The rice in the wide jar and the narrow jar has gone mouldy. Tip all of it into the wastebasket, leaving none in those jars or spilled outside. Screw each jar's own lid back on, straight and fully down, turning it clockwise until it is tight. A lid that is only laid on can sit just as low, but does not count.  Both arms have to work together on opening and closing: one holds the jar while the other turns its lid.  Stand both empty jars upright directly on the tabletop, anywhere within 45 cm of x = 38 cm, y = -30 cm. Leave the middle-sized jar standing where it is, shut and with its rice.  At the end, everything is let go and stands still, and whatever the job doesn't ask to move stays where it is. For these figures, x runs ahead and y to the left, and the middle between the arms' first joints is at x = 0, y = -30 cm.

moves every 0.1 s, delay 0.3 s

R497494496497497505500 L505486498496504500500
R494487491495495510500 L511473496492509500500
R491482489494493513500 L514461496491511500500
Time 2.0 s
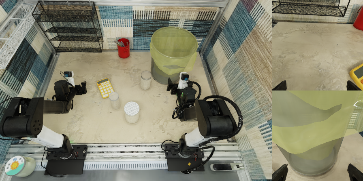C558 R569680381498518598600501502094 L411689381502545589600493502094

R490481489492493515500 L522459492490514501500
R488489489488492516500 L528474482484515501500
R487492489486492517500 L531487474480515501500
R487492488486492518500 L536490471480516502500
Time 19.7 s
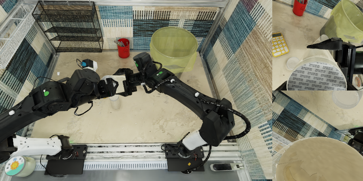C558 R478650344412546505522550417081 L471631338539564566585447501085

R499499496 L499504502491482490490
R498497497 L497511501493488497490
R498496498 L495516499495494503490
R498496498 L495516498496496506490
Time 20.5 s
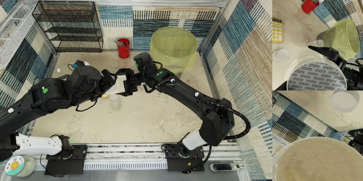C558 R478651344412548505522550416081 L471628338537563568567431527085

R498496499 L500509500499499504490
R498496499 L500506501
R499497498 L500502503
R500499498 L499499502
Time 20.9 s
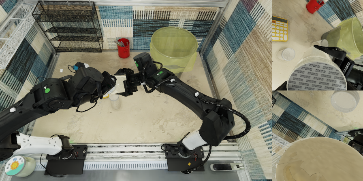C558 R478651344412548505522550416081 L470631337534567567570435529085

R502501500 L499498501
R502502500 L499498500
R502502500
R502501500
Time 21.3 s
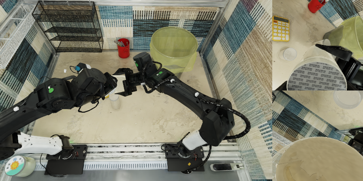C558 R477650344411546504522551417081 L471632338533567567571436529085

R502501500
R502502500
R502502500
R502501500
R502501500
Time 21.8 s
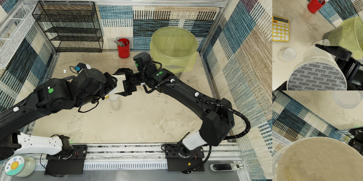C558 R477650344411546504522551417081 L471632338533567567571436529085

R502501500
R502501500 L495490494
R502501500 L490482487
L484474482
L481470479
R507488508502503500490 L485479484
R513475515504506502490 L490494489497500501490
R518463521506509503490 L495505494496500503490
R515461520507508504490 L499507495496501502490
